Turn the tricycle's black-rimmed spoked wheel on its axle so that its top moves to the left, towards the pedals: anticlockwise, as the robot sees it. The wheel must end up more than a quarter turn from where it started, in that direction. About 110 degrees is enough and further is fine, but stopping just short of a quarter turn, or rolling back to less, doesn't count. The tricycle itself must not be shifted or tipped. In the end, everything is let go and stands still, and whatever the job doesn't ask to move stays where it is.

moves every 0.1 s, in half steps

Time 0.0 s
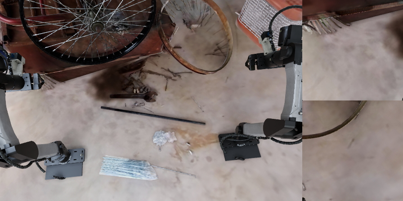C567 R612682373494589546599500512093 L367682352498588547599498510093

L509484502508500503464
L515468504516500509464
L530436507531502518481
L538406509546502525500
L542384511557500528500
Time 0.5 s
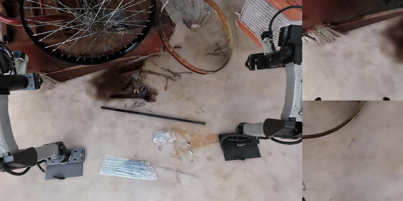C567 R612682373494589546599500512093 L373675352494582557600504504058

L536376515561496528500
L530374520561492528500
L528370523563490530500
L526364522566490529500
L524358518570488527500
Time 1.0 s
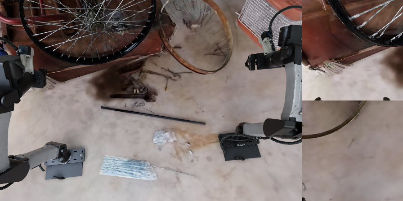C567 R612682373494589546599500512093 L385658355485559579597523501058

L519352514571486526500
L519350512572486524500
L514358511566486522500
L511370508562488521500
L505392504550488517500
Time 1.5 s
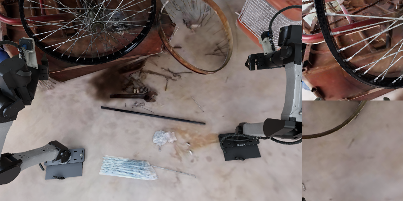C567 R612682373494589546599500512093 L393638358480525595593536510058

L503410502542490514500
L498426499534490508500
L498442496526492505500
L495456494519494502500
L493464492516496499500
